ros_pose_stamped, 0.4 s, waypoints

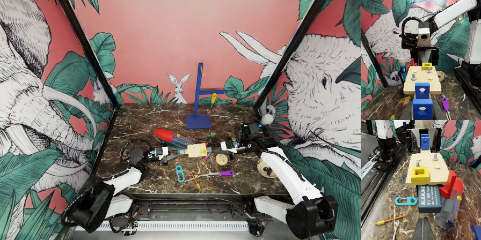R 208 -107 252, 0 94 -34, 96 10 25, 0. L 196 52 269, 6 -98 18, -95 -11 -30, 20. Camera -106 52 886, 62 0 -78, 0 -100 0
right_pose: {position: {x: 0.2085, y: -0.1074, z: 0.2522}, orientation: {x: -0.493, y: -0.654, z: -0.457, w: 0.348}}
right_gripper: {position: 0.0000}
left_pose: {position: {x: 0.1960, y: 0.0520, z: 0.2692}, orientation: {x: 0.392, y: -0.506, z: 0.633, w: 0.435}}
left_gripper: {position: 0.0198}

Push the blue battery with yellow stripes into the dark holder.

right_pose: {position: {x: 0.2094, y: -0.1079, z: 0.2613}, orientation: {x: -0.484, y: -0.651, z: -0.471, w: 0.347}}
left_pose: {position: {x: 0.1970, y: 0.0513, z: 0.2656}, orientation: {x: 0.396, y: -0.508, z: 0.626, w: 0.439}}
left_gripper: {position: 0.0000}
